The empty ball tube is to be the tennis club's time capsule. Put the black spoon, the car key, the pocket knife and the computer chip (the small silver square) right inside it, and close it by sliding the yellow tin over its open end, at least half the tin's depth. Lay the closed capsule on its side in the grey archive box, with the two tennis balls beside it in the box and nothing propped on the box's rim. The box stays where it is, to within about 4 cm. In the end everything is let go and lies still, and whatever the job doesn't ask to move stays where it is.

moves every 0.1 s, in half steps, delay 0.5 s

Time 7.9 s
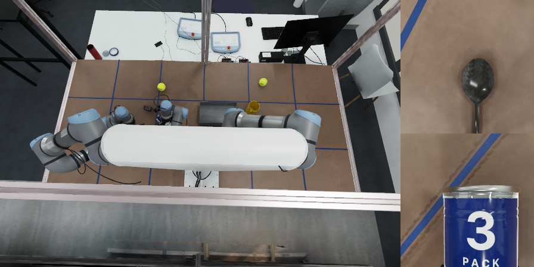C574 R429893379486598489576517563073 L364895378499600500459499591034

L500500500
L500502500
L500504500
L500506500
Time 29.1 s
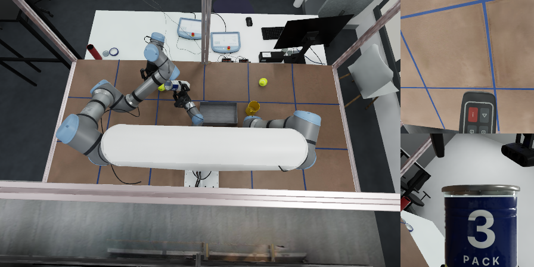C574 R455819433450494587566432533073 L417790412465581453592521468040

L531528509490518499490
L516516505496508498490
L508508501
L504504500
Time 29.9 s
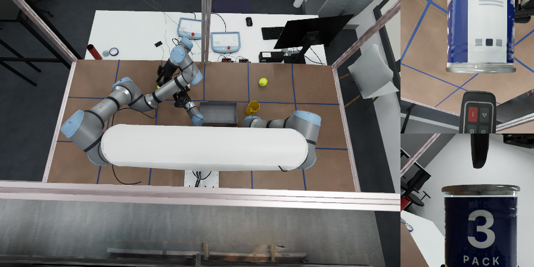C574 R455819433450494587566432533073 L432787413439568458556499417040

L509512507
L519524514
L530542522
L540554527
L540554527498500502490
L538550525
L528536520
L517524513
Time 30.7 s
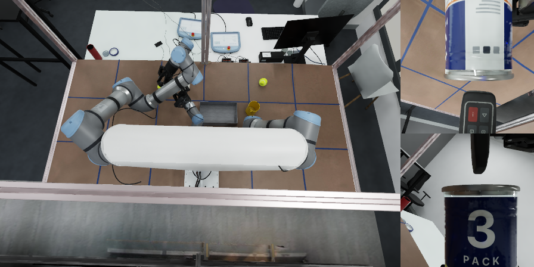C574 R455819433450494587566432533073 L434789413439568459555499417040

L509514507500500500517
L504508504500500500517
L502504502500500500517
L500502502500500500517
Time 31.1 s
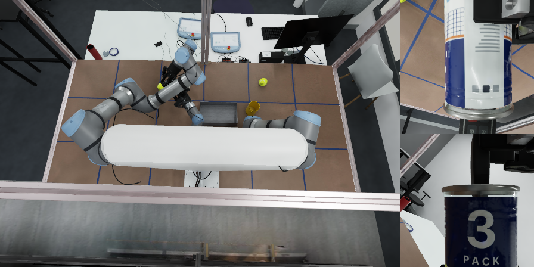C574 R455819433450494587566432533073 L438795416439567458555498417040

L500500500500500500516
hold
hold
hold
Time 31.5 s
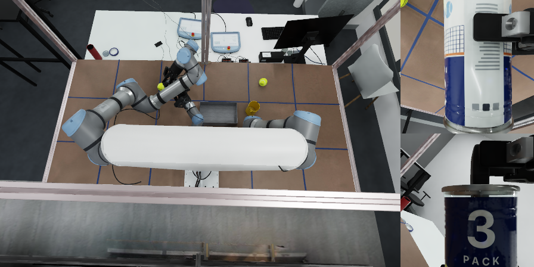C574 R455819433450494587566432533073 L440797417439567458555498416040

hold
hold
hold
R524502494491498513490 L489478493
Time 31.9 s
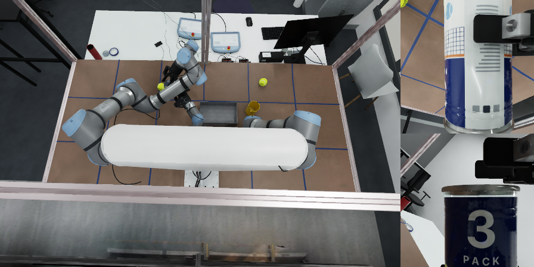C574 R455819433450494587566432533073 L440798418439567458555498416057

R545504486482496526490 L479456486
R588508470464494547490 L505448467512498477531
R623512459449492565490 L534446451522496456531
R658514448433490584490 L587482440536492427531
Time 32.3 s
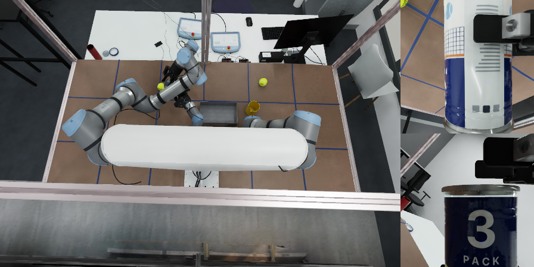C574 R455819433450494587566432533073 L440797417439567458555498416057

R684514440424490597490 L631520435544488408531
R699514435417490606490 L665550436551488395519
R707514432413488610490 L687566436552488387500
R711512430413488612490 L687568436551488391500
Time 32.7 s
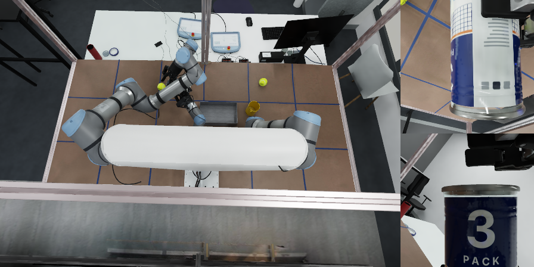C574 R460820431450495586572442538073 L440794415441569459555498416057

R711512430411488612490 L681564434547490396500
R699510433417488606490 L667556435542490402500
R689510435420490601490 L655552438538492408500
R658508446435492584490 L649550439538492410500
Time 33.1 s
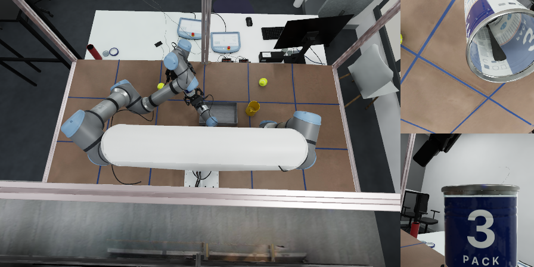C574 R480822424447501585584486553073 L453795409470591472557494418087

R631506455446492569490 L647552441539492412500
R588502470464494547490 L648562451537492417500
R555500481477496530490 L649570457533492423500
R531500491487498515490 L628570471525492440500
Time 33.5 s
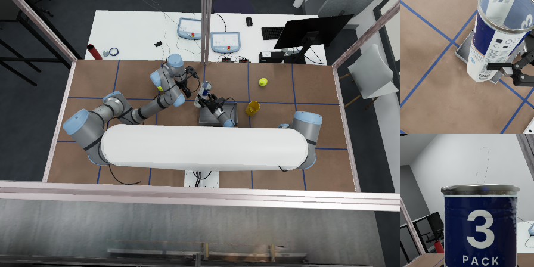C574 R505823415441505581574543552073 L476804403513599493556487418087

R516500497495500506490 L603570485514494459500
R510500499 L568554494508496475500
R506500499 L540538499503498488500
L520524500
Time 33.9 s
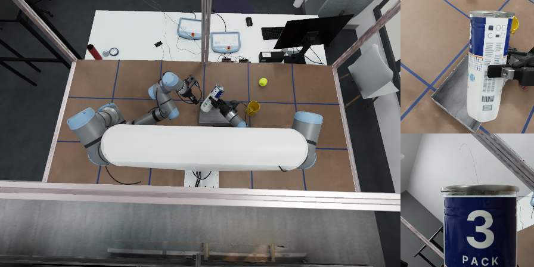C574 R521824410437505577554574540073 L494811397546588509552482417087

L508514501
L502510502
L500506502
L498504502
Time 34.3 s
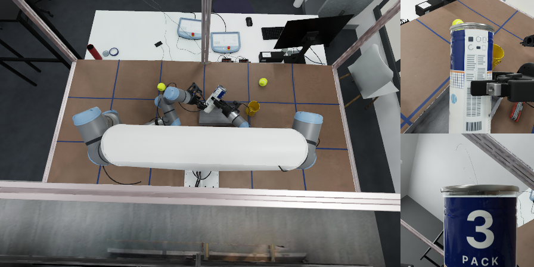C574 R523824409436505577550578537073 L507818394563576517550478416087

L498504502
hold
hold
hold
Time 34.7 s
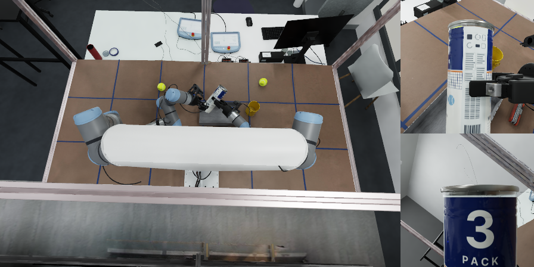C574 R524824409436505577550578537073 L509820394564575518550477416087

hold
hold
hold
L511518507502502502500
L519536516
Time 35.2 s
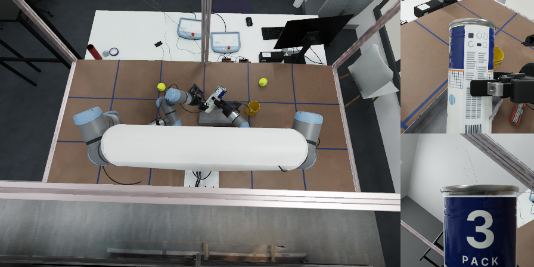C574 R524824409436505577551578537073 L509821394564575518550477416087

L534554521502504502500
L544564522
L552568522
L556568519
L556564515
L551558514
L539542509
L527528506
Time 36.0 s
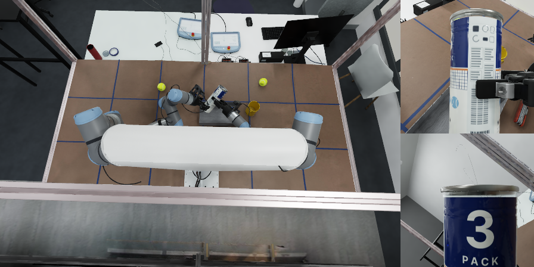C574 R524824409436505577551578537073 L512826397563575518549478416087

L516514503502502500460
L510506501502502500460
L508502499502502500460
L506500497
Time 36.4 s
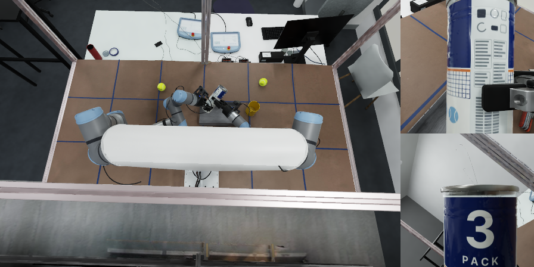C574 R524824409436505577551578537073 L518834399563576517549478416087

L504500500500500500460
L502500500500500500460
L502498500500500500460
R498496500 L500498500500500500460
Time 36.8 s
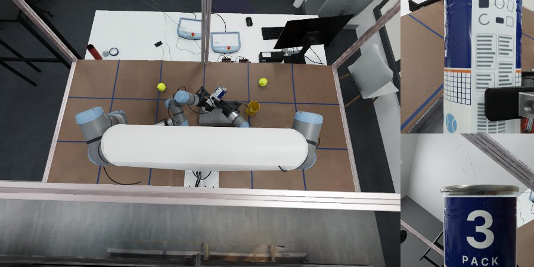C574 R524824409436505577551578537073 L520837400563575517549479415081

R498496500
R498496500
R498496500
R498496500
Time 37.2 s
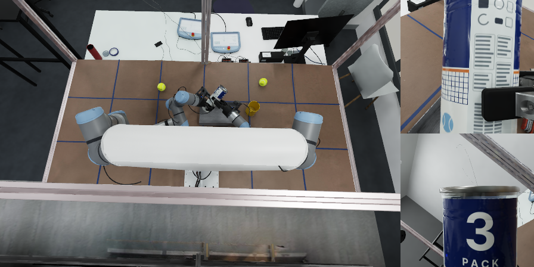C574 R524825409437505577551578537073 L521837399563575517548479415072

R498496500500500502515
R498496500500500502515
R498496500500500502515
R498496500500500502515
R514496479500500502515
R533498459
R570496422496498498467
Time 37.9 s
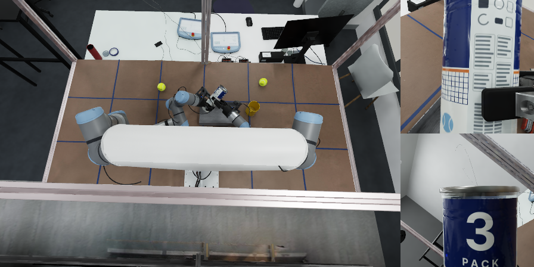C574 R524825409437505577551578537073 L521837399563575517548479415072

R601496393494498495467
R641506385476496480467 L521506506512506499490
R673516389459494467490 L541514513526512498490
R696530399442496455478 L578530523550522496490
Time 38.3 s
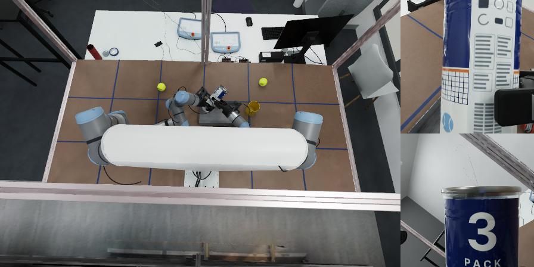C574 R524824408437505577550578537088 L521837399563575517548479415072

R711542406431498448493 L609544533568530494490
R719556411421506447500 L640558542588540490490
R721568415415514445500 L661566548601546489490
R720584417411524447500 L663566548603548489490
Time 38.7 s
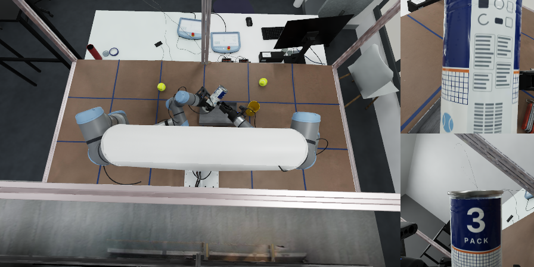C574 R535824397436509576552578534069 L521837400563575518548480414072

R718596417407534450500 L658564545601546489490
R714610417408544454500 L634554537586538493490
R710618420408552458500 L609544529570532494490
R704628420410560462500 L574530518548520496490
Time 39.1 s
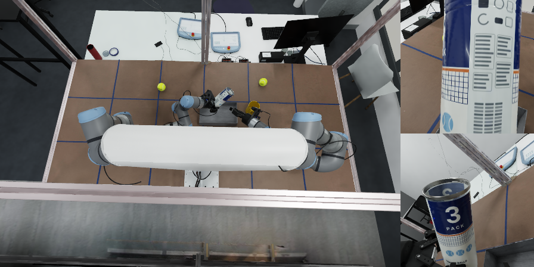C574 R559829386440541568567573515055 L533842404568568528537502407072

R698636423413566463500 L545518510530512497490
R692644425415572465500 L524510504516506499490
R688650426419576467500 L512506501508504499490
R659654438431568472500 L504504500
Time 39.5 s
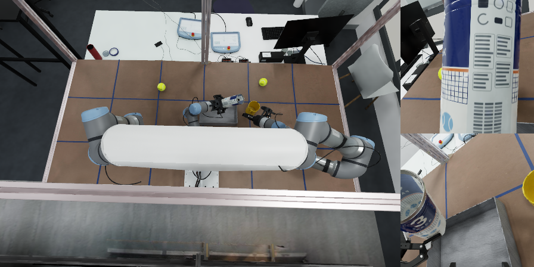C574 R584841376459575552581556482055 L552850409577550539520539410072

R630654449444558477500 L502502500
R589640464460540483500
R558624477475526488500
R533588487485516493500
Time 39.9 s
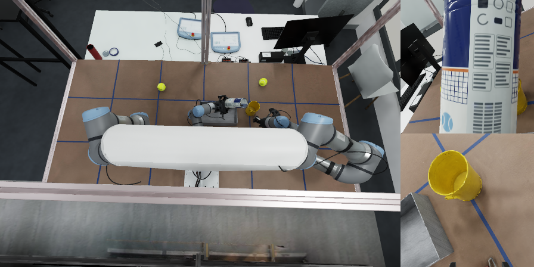C574 R608858367483595527578530445055 L559852411581543541514553416072

R517556492492508497500
R510532495
R506516497
R504508498
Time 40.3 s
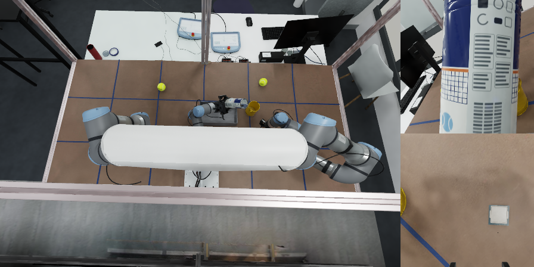C574 R624876361497600505563506423055 L559853411581542541514554417072

hold
hold
hold
hold
